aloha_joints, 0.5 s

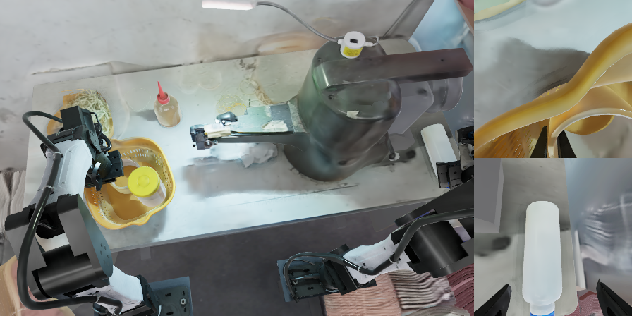R joints -72 99 59 -16 -31 -67, 206 -586 87, 64 -31 -70, -6 -93 36, 86. L joints 10 100 65 -51 -1 4, 319 282 49, 10 5 -99, 12 -99 -4, 8. Camera -18 17 874, 38 -7 -92, -16 -99 1
[0.172, 1.739, 1.143, -0.882, -0.025, 0.062, 0.09, -1.265, 1.728, 1.030, -0.276, -0.534, -1.167, 0.94]

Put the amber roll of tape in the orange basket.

[0.150, 1.776, 1.155, -0.887, -0.044, 0.042, 0.00, -1.265, 1.728, 1.030, -0.276, -0.534, -1.167, 0.94]
